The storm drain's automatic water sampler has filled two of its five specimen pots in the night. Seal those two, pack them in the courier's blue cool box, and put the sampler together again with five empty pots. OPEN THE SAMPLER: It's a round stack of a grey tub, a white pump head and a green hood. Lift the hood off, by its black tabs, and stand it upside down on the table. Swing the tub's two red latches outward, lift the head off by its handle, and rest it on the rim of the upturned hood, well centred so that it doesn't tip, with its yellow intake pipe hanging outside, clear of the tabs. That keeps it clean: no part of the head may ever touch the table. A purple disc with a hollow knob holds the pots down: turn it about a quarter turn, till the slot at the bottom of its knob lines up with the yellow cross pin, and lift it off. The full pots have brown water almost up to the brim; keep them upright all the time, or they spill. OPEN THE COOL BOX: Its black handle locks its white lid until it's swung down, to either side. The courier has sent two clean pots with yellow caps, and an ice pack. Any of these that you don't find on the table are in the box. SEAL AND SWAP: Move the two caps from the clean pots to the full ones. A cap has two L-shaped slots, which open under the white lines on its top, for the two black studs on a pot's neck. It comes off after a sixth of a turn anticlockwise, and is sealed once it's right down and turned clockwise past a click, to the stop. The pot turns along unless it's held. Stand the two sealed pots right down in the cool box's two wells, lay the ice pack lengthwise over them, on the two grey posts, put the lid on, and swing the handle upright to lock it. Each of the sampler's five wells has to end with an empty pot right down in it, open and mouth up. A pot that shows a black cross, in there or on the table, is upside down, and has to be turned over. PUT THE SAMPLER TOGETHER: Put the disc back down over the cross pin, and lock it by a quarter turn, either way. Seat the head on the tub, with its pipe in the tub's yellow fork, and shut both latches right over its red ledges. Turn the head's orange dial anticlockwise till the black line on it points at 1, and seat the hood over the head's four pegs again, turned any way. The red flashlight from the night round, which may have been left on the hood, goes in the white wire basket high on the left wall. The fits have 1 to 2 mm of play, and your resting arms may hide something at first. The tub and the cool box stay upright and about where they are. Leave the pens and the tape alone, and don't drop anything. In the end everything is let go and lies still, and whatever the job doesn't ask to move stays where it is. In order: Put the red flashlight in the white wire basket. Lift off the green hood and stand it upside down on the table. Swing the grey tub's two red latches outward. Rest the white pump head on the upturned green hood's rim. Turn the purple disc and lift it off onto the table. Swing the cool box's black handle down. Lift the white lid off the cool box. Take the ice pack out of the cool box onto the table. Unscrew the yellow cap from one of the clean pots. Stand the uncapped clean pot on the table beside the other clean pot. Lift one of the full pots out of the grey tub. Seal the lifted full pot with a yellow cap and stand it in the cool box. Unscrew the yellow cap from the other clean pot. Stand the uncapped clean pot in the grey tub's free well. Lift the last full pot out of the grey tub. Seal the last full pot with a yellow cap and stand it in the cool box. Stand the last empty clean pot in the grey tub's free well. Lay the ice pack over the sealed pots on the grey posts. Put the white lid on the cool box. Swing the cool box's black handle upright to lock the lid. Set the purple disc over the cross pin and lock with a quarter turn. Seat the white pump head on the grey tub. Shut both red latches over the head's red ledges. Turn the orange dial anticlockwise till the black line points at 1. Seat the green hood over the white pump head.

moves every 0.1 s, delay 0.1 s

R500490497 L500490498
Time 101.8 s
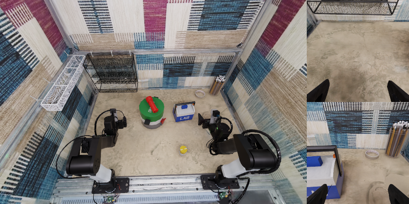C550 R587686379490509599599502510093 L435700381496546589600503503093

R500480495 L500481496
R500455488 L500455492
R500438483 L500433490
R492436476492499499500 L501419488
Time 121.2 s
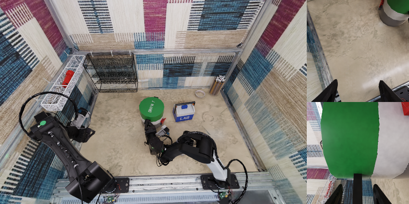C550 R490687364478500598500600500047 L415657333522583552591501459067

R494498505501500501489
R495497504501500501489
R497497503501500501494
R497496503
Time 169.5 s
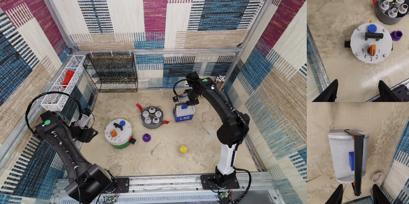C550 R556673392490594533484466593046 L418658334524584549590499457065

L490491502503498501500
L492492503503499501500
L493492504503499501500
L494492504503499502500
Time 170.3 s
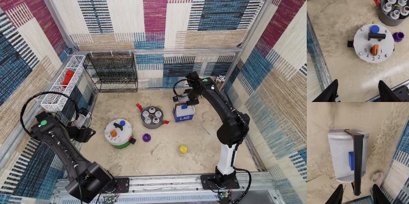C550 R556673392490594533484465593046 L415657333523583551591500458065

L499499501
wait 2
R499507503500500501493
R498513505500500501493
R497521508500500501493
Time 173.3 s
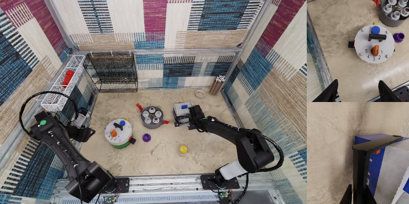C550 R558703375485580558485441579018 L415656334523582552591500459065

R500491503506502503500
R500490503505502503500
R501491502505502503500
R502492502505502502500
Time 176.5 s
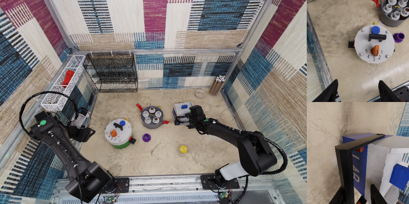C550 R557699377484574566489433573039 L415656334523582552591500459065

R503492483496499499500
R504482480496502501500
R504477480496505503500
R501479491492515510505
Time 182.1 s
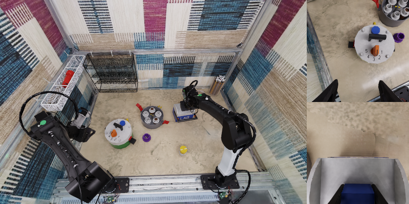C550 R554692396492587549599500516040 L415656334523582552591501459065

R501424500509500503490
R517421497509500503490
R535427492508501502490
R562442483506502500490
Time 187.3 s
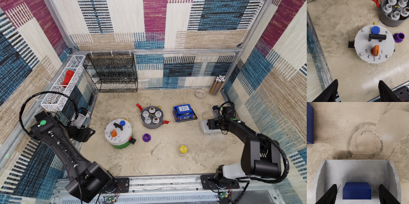C550 R601704370496583556600499509064 L415656334523582552591501459066

R490464500507489496500
R482468498501479494500
R470475500494465491508
R459478502489454489508
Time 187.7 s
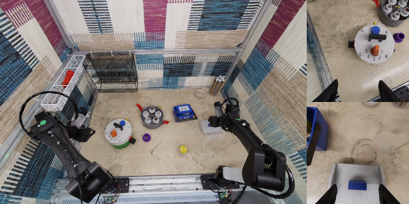C550 R599691371493577563598493519066 L415656334523582552591501459066

R451489509487446489509
R449502512484443490505
R447510511485441492508
R446510509486440494506
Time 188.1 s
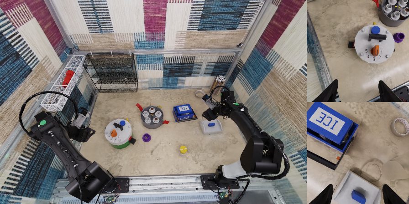C550 R585683380474583550575485564077 L415656334523582552591501459066

R442509510489440497508
R439510512491440499505
R445515509491449501505
R453518505491458502500
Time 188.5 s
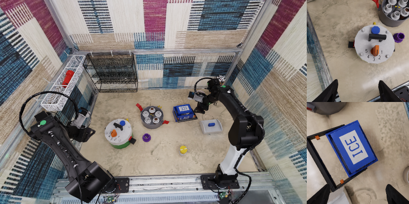C550 R568683392457586526526484595086 L415656334523582552591501459066

R466518498490468503500
R474515495490475503500
R481514491490482502500
R485514489490486502500
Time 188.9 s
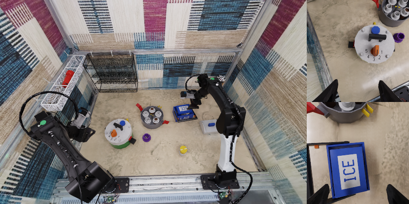C550 R557685399451586512495483598088 L415656334523582552591501459066

R489514486490490502500
R491513487490493501500
R494513486490496501500
R494513487491497501500
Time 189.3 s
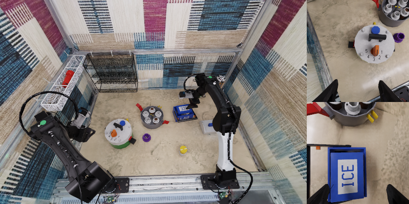C550 R555685399449586507486484598088 L415656334523582552591501459066

R495514487491498501500
R495514488491498501500
R495514488491498501500
R495514488491498501500
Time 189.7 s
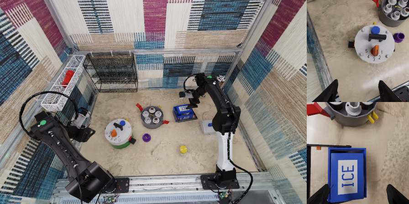C550 R555685398449586506485484598088 L415656334523582552591501459066

R496512490492499501500
R498509493494499500500
R499503496497500500500
hold
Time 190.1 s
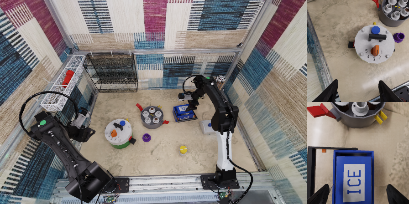C550 R554688396449586499484492598088 L415656334523582552591501459066

R500497501
R500497501
R500497501
R500497501
R500497501
R500498501
R500497501
R500498501
R500498501
R500498501
R500498501
R501498501
R501498500
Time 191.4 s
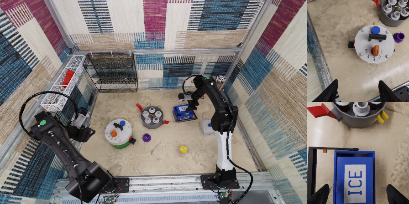C550 R553689396449586498484492598088 L415656334523582552591501459066

R501498500
R500498500
R500501500499500500500
R501505499
R500513499496500499500
R500521498494500499500
R500524497493500499500
R500527497492500499500
R500528496492500499500
R500527496492500499500
R500523496493500499496
R500521497493500499500
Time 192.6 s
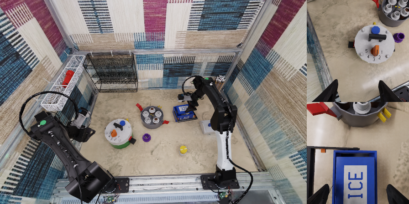C550 R553691396449586497484494599087 L415656334523582552591501459066

R500520497494500499500
R500519497494500499500
R500517497494500499500
R500517497494500499500
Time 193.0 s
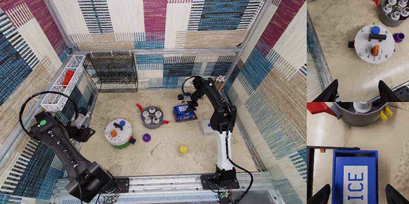C550 R553692396449586496484495599085 L415656334523582552591501459066

R500514497495500499485
R500507497497500499485
R500500498499500500476
R501498499500500500483
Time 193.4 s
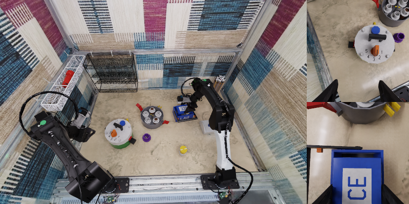C550 R553697395449586492484500599069 L415656334523582552591501459066

R501497500500500500486
R501496500500500500486
R501488500502500500486
R501483501504500500490
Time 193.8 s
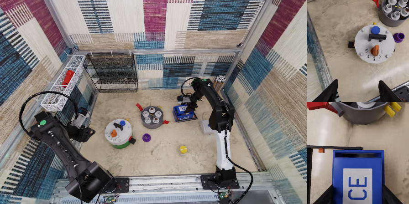C550 R553696395449586491484500599068 L415656334523582552591501459066

R501474501506500501490
R501465502509500501490
R514463506509515502490
R527462509508529502490
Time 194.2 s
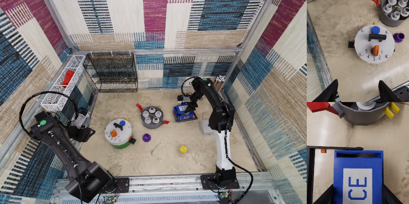C550 R553694394449586492485500599068 L415656334523582552591501459066

R540465514508544503490
R550469526510553503490
R554476532510558502490
R552479535510559502490
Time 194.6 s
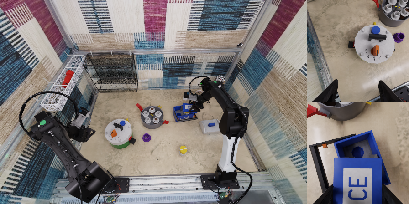C550 R564689392450586511524502597068 L415656334523582552591501459066

R552480535510559502490
R553478535511560502490
R552487534511557501490
R550497532512553500490
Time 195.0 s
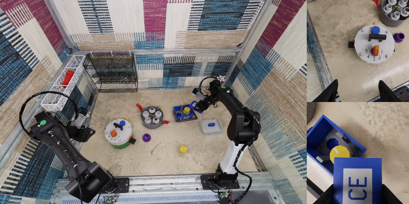C550 R579691396464587533572503569068 L415656334523582552591501459066

R544520529512545500490
R540536528512539499490
R534538527513531499490
R530535530513525498490
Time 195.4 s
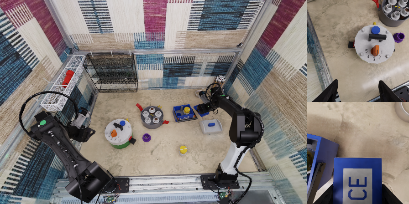C550 R588704397481589542594504534068 L415656334523582552591501459066

R522526528512517498490
R517518524509511498490
R514506520509507497490
R512501518508505497490
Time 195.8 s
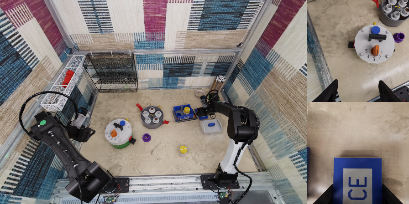C550 R592716400487588545598504520068 L415656334523582552591501459066

R511501514506504497490
R511502511505503498490
R510502510505503498490
R510502509504503498490
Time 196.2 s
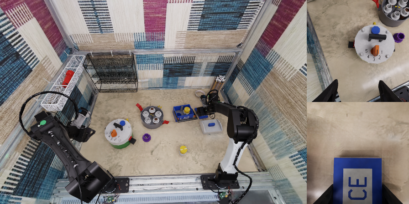C550 R592717401488587547598503519068 L415656334523582552591501459066

R510502508504503498490
R510502508504503498490
R510502507504503498490
R510502507504503498490
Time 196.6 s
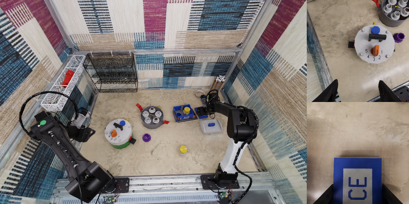C550 R592717402488587548598503519068 L415656334523582552591501459066

R509501506503502498490
R507501503502502498490
R505501502
R502501501
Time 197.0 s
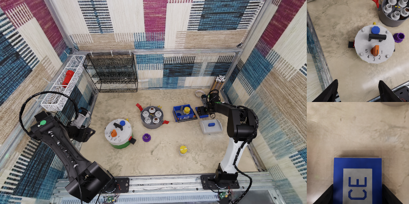C550 R594717403490586550599501517068 L415656334523582552591501459066

hold
hold
hold
hold
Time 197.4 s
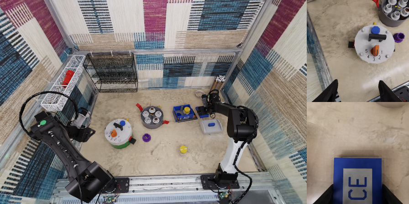C550 R595717404491586551599500516068 L415656334523582552591501459066

R500500499499500500524 L508502500502503497500
R500500499499500500524 L517504500505506495500
R500499499500500500517 L540509500511513487500
R498497500 L559511501517519482500
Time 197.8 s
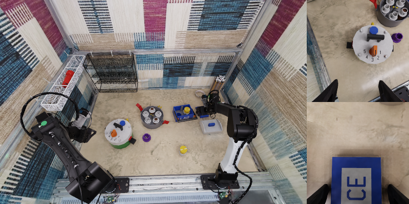C550 R595718404492586550599500516091 L418658333526581552590499456066

R498486502503499500500 L573511503523524477500
R498475504506499500500 L579508505527527475500
R499461507509499499500 L579506506529527474500
R499446509513499499500 L578503507530526473500
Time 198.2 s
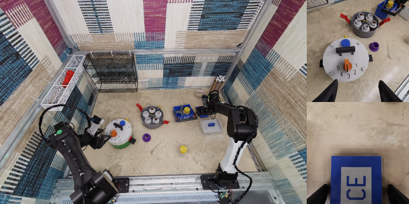C550 R595718403492586550599500516091 L439665332555563555576489436066

R493428510513494498500 L564499507527521477500
R488419508511490498500 L550494508523517479500
R474416504506479497490 L538491510519513481500
R463416499502469496490 L536493510517512482500
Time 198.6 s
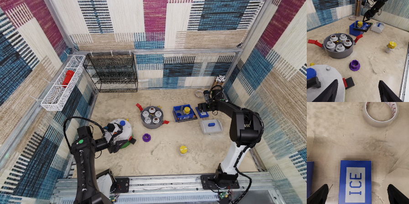C550 R595702406491582557598497519089 L461670331578537550556491418066

R446433488498456495484 L532493508514511485500
R434453477495447495489 L526489508513509487500
R430481468492443495484 L521486510513508489500
R430502466490441495489 L521489508511507490500
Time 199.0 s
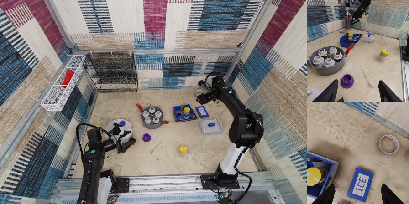C550 R582681408476581554584490553069 L471672331588520544546494411066

R444524468491451497490 L523490505512508490500
R457532471493460499495 L523490505512507491500
R471528476496472501500 L518490506512505492500
R477522484499479502500 L514487507512502494500
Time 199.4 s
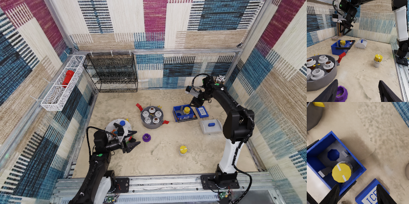C550 R567688401460586532552492585057 L479673331593509534535494407066

R481516488500484503500 L508486507512500495500
R482511493501487504500 L506487505510499496500
R484506495501490504500 L502490504508498498500
R486503496501492504500 L501492503506498499500
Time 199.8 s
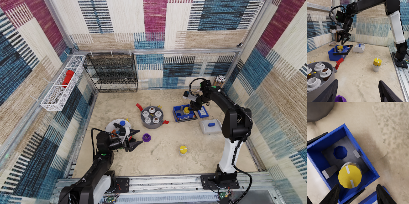C550 R565694398457587526541493591057 L482672332595503532532498405066

R487501496500493503500 L500495503504498499500
R488500496500494503500 L500496503503498499500
R488499496500495503500 L500498503
R488497496500496503500 L501499502
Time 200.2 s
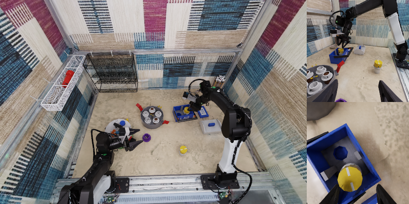C550 R564695398456586525539493592057 L482670332595501532532502405066

R488497495499496503500
R490498495499496503500
R494498496499498502500 L499502501
R498499498
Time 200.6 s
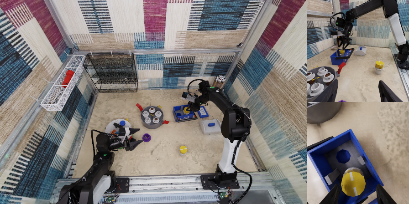C550 R561695398454585524536493593057 L482670333594500533533503406066

hold
hold
hold
hold
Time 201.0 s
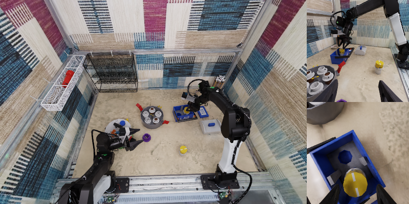C550 R561695397453585523536494593057 L482670333594500533533502406066

hold
hold
R500499502501508501500
R500499502501516501500
R500499502501520502500
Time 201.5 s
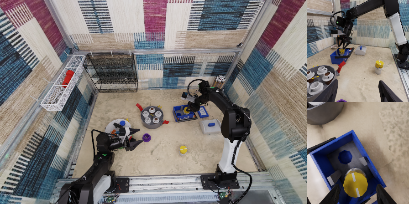C550 R561696397453585523538496592057 L482670333594500533533502406066

R502490503503521501500
R503481507506517500500
R503480507506514500500
R503493506503510499500
